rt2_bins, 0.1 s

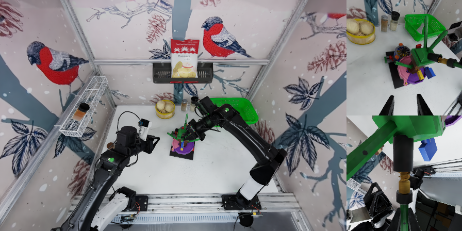R 232 12 306, -13 72 -68, -64 -59 -49, 10. L 238 157 291, 64 -58 -51, -50 -81 30, 29. Camera -127 74 901, 65 -1 -76, -1 -100 1

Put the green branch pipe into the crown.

0 128 128 128 128 128 128 255 128 128 128 128 128 128 178
